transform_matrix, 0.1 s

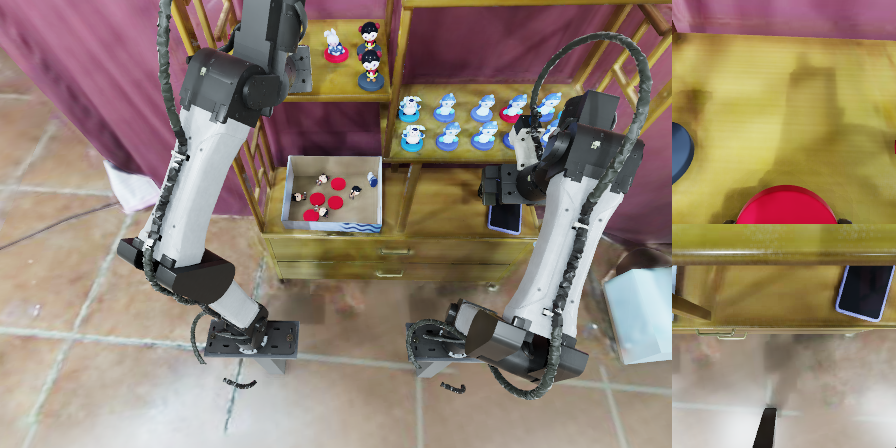R 197 -279 316, 46 0 -89, 0 -100 0, 93. L 348 125 475, 89 4 -45, 5 -100 1, 44. Camera -196 17 839, 52 3 -85, 2 -100 -2
right matrix: 0.886 0.002 0.464 0.197 0.000 -1.000 0.003 -0.279 0.464 -0.002 -0.886 0.316; gripper: 0.093
left matrix: 0.453 0.054 0.890 0.348 0.036 -0.998 0.042 0.125 0.891 0.013 -0.454 0.475; gripper: 0.044

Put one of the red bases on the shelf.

left matrix: 0.481 0.045 0.875 0.349 0.017 -0.999 0.042 0.124 0.876 -0.006 -0.482 0.464; gripper: 0.058
